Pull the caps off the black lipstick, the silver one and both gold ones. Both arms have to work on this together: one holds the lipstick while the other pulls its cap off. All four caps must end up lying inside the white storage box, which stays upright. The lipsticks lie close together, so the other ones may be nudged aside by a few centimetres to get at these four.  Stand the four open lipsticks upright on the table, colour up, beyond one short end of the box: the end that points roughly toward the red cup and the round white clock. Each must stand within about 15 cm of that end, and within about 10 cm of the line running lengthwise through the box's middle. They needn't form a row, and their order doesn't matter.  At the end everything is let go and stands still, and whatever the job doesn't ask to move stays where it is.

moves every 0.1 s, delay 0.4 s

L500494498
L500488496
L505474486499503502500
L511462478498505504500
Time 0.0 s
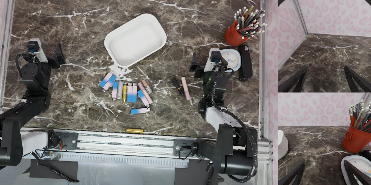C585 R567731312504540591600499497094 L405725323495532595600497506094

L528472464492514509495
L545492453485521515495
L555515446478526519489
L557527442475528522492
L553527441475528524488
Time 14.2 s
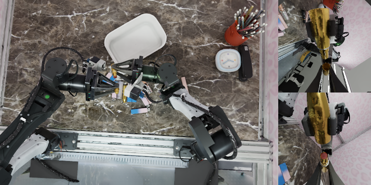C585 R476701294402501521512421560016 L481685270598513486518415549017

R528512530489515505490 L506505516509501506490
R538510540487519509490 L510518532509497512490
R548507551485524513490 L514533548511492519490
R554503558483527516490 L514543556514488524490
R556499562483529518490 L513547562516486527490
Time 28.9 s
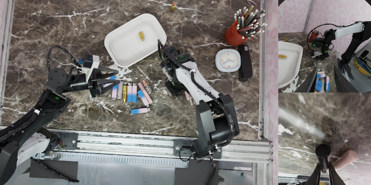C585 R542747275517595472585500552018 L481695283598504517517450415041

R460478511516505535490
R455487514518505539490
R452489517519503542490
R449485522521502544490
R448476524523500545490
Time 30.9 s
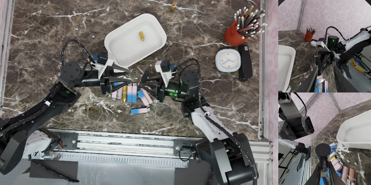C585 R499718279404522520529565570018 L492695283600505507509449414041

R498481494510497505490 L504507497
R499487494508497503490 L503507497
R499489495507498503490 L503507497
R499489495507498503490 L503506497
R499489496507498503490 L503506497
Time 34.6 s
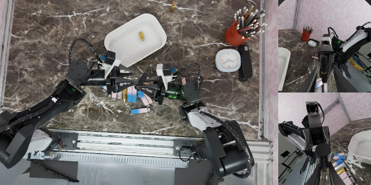C585 R496708277401502516515559580018 L497697282600505502505449414041

L512500508501496500500
R500498500 L507498508501496499500
R500498500 L504497507501496499500
L502497507501497499460
R500498500 L501496506501497499460
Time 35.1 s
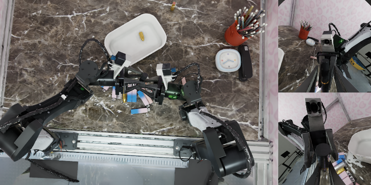C585 R496709277401503516515559579018 L503700282600507500504447415041

L501496505501497499482
L501496506501497499482
L501496506501497499482
R499507492497497499490 L502481511506495495490
R497516485492493497490 L502465516511493491490
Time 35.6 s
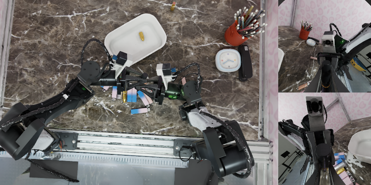C585 R496709277401503516515559579018 L504700282600507501504447416020

R496524477487490496490 L501450520516491486490
R495532470482487495490 L500434524520488482490
R495538462478484494490 L498420527524486478490
R495544455474482492490 L496406529527485474490
R495548449470479491490 L494393530531483471490
R495553443466477491490 L492380530534481467490
R499548448466480491490 L486387526534482469490
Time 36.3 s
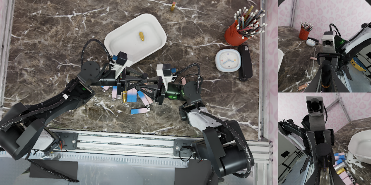C585 R496709276401502516514558580018 L505700282600506501504447415020

R503528468476488495490 L482424514522486478490
R505512489488495496490 L488465513511490491490
R507509501493499496490 L493486517505492498490
R514506520499505493490 L498504527501492508490
R519501537505510492490 L503519537497491515490
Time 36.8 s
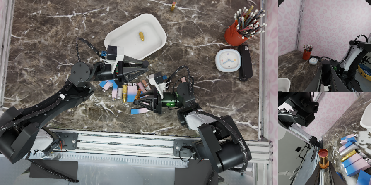C585 R494721263401511497506576565018 L504673288597479510503470405020

R526498554511516489490 L508540548493490525490
R530503562512520485490 L512558554489490532490
R534507567512522483490 L513573558486490538490
R535507569513523482490 L511580558485490540490
R536507570514524482490 L508583556484490541490
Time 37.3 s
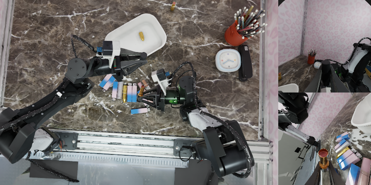C585 R498722269401517502514576564018 L504669294597479515510476403019

R537509571513524482490 L505584554484489542490
R538509574513525482490 L502584549484490542490
R539506576515526482490 L498583545485491541490
R540503578516526482490 L492580530485493535490
R541500579518527482490 L487578517486495530490
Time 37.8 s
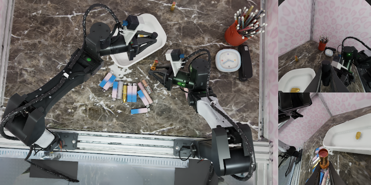C585 R511721295411530534545556569018 L513688317595519525529473408019

R543496581519527482490 L484564504488496522490
R545494581520528482490 L485546501491497515490
R544494580520527483490 L488525500495498509490
R544496577519526483490 L491511502498499506490
R536507565514522486490 L493505503500499504490
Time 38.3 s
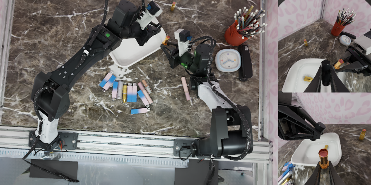C585 R523725323433538564574532559018 L517714332578557526547474416019

R530516554510517489490 L494505503500499504490
R520526538505511492490 L493506503500499504490
R512532527501507495490 L493506503500499504490
R507526518500504497490 L493506503500499503490
R504518514501503498490 L494506503500499503490
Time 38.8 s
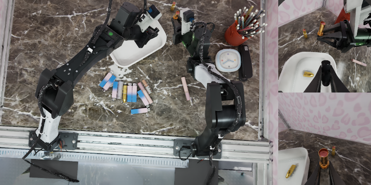C585 R535728350461533586592507540018 L515722332573564523550473418019

R504506511502502498490 L494506503499499503490
R504499510503502499490 L494506503499499503490
R505496509502501499490 L494506503500499503490
R504497508 L494506503500499503490
R504499507 L494506503499499503490
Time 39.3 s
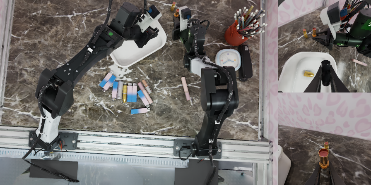C585 R538741357468536588594502533018 L515722332573564523550473417019

R503500506 L494506503499499503490
R503501505 L494506503500499503490
R503501505 L494506503500499503490
R503501506 L494506503499499503490
R503500506 L494506503499499503490
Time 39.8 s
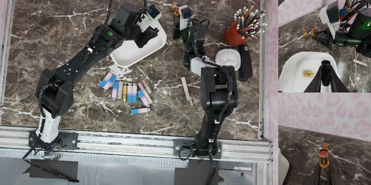C585 R538739358468534588594502533018 L515722332573564523550473417019

R503500506 L494506503500499503490
R503501505 L495506502500499503490
R503501505 L494506502499499503490
R503501505 L494506503499499503490
R504501505 L494506503499499503490
R504501505 L494506503499499503490
R503501505 L494506503500499503490
R503501505 L494506503500499503490
R503501505 L494506502499499503490
R503501505 L494506503499499503490
R503501505 L494506503499499503490
R503501505 L494505503500499503490
R503502504 L495506502500499503490
R502503502 L494506503499499503490
R502503501 L494506503499499503490
R502503501 L494506503500499503490
R502503501 L495506502500499503490
R502503500 L494506503499499503490
R502503500 L493506503499499503490
R502503500 L494506503500499503490
R502505500 L494510503499499503490
R502507500 L494515503499499503490
R502512501498501500490 L494528503499499503490
R503515502497501500490 L495540502500499503490
R503516503 L494550502499499503490
R503515503498501500490 L494552503500499503490
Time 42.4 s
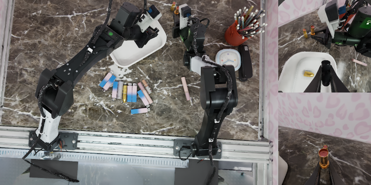C585 R538739359468534589594501533018 L515722332573564523550473417019

R503512502 L495540505
R503508502499501500490 L496528505
R504506501 L497514506503499501516
R503506500 L496508506502499501516
R504506500 L495508505501499501514
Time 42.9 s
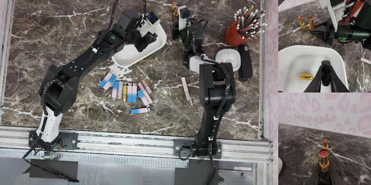C585 R538745360468537588594502533018 L514735331572566521550472418019

R504506499 L494510504
R504506499 L494510503
R503506499 L494511502
R503506499498501500521 L494511502500499503500
R504506499498501500521 L494511502500499503500
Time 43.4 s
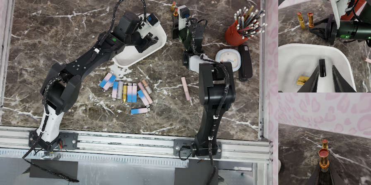C585 R538745360468536588594502533018 L515738331573565523550473418034

R504506499498501500518 L493511502500499503500
R504506499 L493511502499499503500
R504506499 L493512502499499503500
R504506499 L493512501499499503500
R503506499 L493505501499499503500
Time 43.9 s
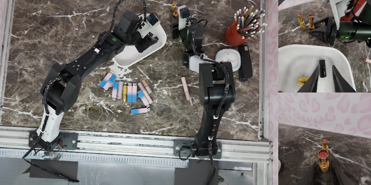C585 R538745360468536588594502533038 L515738332573564523550473417034

R502504499 L493499502499499503500
R503500494 L493480502499499503500
R504497489 L494461502500499503500
R508491478 L489443492498495504500
R511482467 L483431480495491506500
R514464459 L470447458490483510496
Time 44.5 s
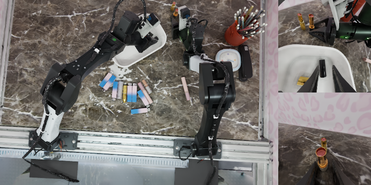C585 R539746360469537588594502533038 L515738332573565523550473418034

R514448456 L465468440486478512500
R511438460504499500500 L459497427481473516492
R508440462504498500500 L455515427478470518494
R504459469501497500505 L453520431478468519492
R502479474498497501505 L450518433479466519494
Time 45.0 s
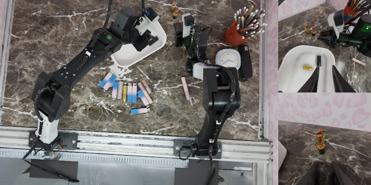C585 R544745350471541587595502530038 L511720326568569526558472423032

R498495482497497501500 L449513433480466518491
R496501486497497501500 L449511432480466518494
R495500489498497501500 L449514435481467519500
R496496491 L450519438481468520500
R496495492 L457529455484474521500
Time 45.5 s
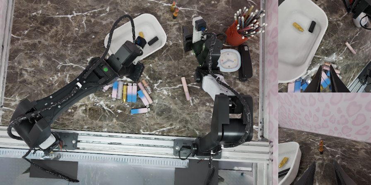C585 R548725340472536589596500529042 L500724295546586522582468452019

R496495492 L463537470487480522500
R496494492 L471534487491487519500
R496494492 L475534493493492518500
R496494492 L478523495496495514500
R496494492 L481511497498497511500
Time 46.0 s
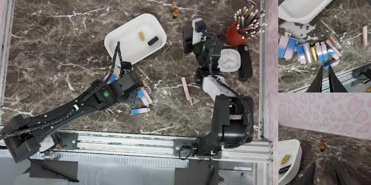C585 R548727339472538588595502530042 L489730272525596512596476486015

R496494492 L482505497499498509500
R496494493 L483504497499498508500
R497494494 L483504498500499508500
R498495497 L484504498500499508500
R499498497 L484504498500499508500
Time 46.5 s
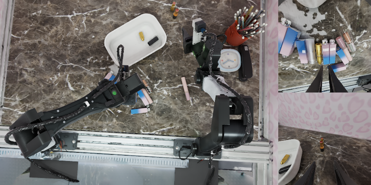C585 R548727338472538588595502530042 L486739270515599506599486495015

R499498498 L484504498500499508500
R499498498 L484504497500499508500
R499498498 L484504497500499508500
R499498498 L486504497499499507500
R499498498 L487503497499499506500
